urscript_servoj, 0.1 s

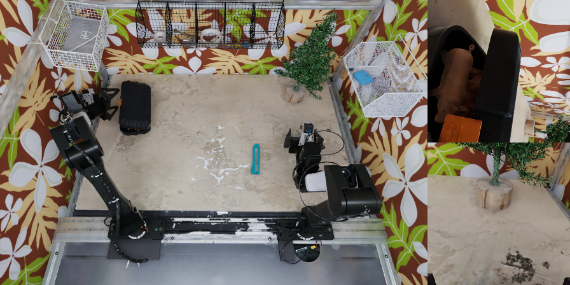R joints 2 85 11 62 12 -3, 355 -325 112, 96 -18 -22, -16 -98 10, 91. L joints 31 125 83 1 58 -47, 518 447 113, 78 -52 -36, 21 -31 93, 91. Camera -170 25 980, 48 0 -88, 0 -100 0
servoj([0.0282, 1.4803, 0.1862, 1.0783, 0.2174, -0.0565]) # right
rq_move(0) # right
servoj([0.5497, 2.1812, 1.4529, 0.0223, 1.0118, -0.8202]) # left
rq_move(0) # left

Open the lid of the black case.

servoj([0.5545, 2.1861, 1.4447, 0.0286, 0.9987, -0.8217]) # left
